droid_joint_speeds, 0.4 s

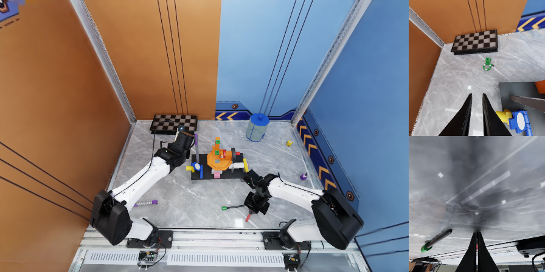R joints 35 81 37 -51 -15 70, 121 -170 17, -21 15 -97, -58 -81 0, 2. L joints -31 81 67 -35 -32 -15, 367 190 216, 75 16 -64, 4 -98 -21, 18. Camera -131 52 897, 64 1 -77, 1 -100 -1

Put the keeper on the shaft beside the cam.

[0.00, -0.14, 0.18, -0.33, 0.00, -0.03, 1.00, -0.10, -0.24, -0.04, -0.19, 0.00, -0.04, 0.82]
